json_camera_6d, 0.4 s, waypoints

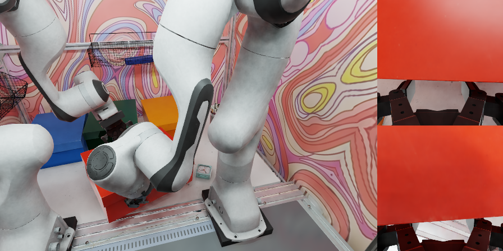R -119 223 698, 16 46 87, 70 -68 23, 59. L -261 90 891, 40 85 35, -77 52 -37, 60. Camera 644, 0 -86 -52
{"right": {"position": [-0.119, 0.223, 0.698], "rotation": [-0.696, -0.574, 0.432, 0.699, -0.678, 0.225], "gripper": 0.059}, "left": {"position": [-0.261, 0.090, 0.891], "rotation": [0.495, 0.120, -0.861, -0.770, 0.519, -0.371], "gripper": 0.060}}

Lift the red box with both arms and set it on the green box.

{"right": {"position": [-0.142, 0.131, 0.677], "rotation": [-0.697, -0.628, 0.347, 0.713, -0.659, 0.238], "gripper": 0.059}, "left": {"position": [-0.241, 0.052, 0.830], "rotation": [0.472, 0.028, -0.881, -0.774, 0.491, -0.400], "gripper": 0.059}}
